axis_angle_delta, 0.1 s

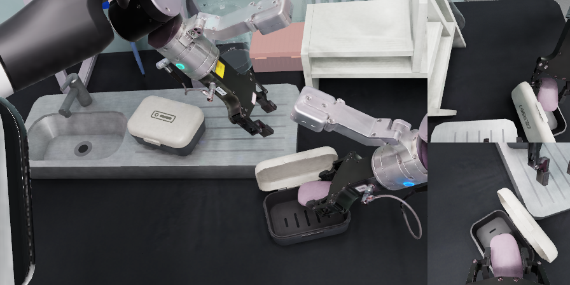R 408 -130 93, 20 64 -74, 96 -30 1, 45. L 509 -38 139, 1 -50 -87, -100 -2 0, 41. Camera -5 -189 760, 57 28 -77, 18 -96 -22

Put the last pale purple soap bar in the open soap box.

right position: 0.1 1.8 -3.2; rotation: 0.17 0.93 0.32 0.7; gripper: 0.0
left position: -0.1 -0.2 -2.5; rotation: 0.72 0.57 -0.39 0.3; gripper: 4.0
